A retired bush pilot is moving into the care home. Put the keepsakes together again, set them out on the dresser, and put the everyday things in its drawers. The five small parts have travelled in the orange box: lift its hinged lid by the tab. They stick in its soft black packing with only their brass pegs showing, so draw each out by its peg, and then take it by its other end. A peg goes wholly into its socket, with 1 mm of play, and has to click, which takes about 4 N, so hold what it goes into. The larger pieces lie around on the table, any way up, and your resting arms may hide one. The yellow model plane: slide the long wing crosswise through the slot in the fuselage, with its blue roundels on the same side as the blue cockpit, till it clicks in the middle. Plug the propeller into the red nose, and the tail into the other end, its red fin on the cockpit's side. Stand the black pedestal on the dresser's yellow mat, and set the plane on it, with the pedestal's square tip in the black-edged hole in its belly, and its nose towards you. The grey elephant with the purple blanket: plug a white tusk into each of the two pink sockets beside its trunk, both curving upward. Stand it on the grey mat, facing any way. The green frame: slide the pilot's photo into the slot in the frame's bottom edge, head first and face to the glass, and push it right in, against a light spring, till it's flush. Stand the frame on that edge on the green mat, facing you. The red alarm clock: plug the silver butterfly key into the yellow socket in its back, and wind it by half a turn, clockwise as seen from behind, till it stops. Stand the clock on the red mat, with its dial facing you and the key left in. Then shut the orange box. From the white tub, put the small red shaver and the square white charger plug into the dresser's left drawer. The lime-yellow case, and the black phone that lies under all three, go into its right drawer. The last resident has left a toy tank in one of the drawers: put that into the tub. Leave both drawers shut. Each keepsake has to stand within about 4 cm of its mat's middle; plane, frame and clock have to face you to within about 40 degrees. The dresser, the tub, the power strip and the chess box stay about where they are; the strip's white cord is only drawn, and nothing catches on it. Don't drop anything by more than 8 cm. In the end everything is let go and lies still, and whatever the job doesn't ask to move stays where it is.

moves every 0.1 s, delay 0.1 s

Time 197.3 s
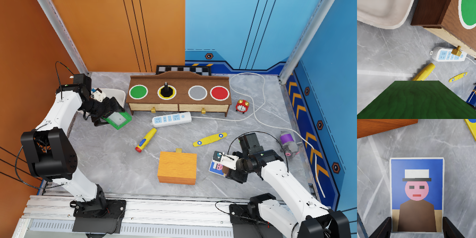C557 R545712321471593521534490593063 L429689372545587520580451533085

R492466533516506489490 L545496493485497480490
R490465533517507490490 L545495493484497480490
R486462534519507491490 L545494493484497480490
R482460535521508493490 L544492493484497480490
R479458536522509495490 L543491494484497480490
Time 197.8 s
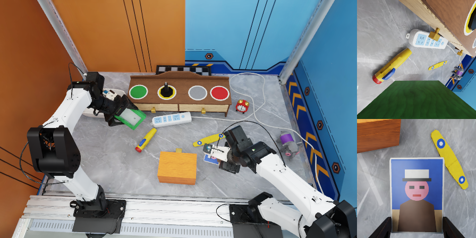C557 R539701330482592535530471591063 L446685370561578511569440541085

R477458535523510496490 L542491495484497480490
R484465530519509498490 L531494497487498485490
R481465528520510500490 L530494498487499485490
R477463526521510501490 L530493499487499484490
R468458526523509502490 L535491499486499482490
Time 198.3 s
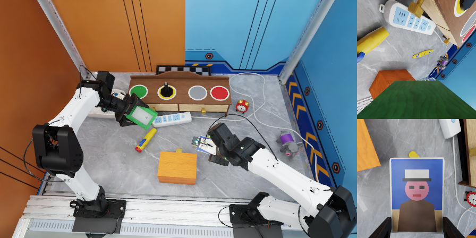C557 R531693337489586549530456584063 L458681368572569504558436550085

R474462524520508503490 L529494499488500485490
R476463523520509504490 L527494500488500485490
R477466520518509504490 L524494501488500486490
R475467519518509505490 L524494500489501486490
R476467518517508506490 L523494500490501487490
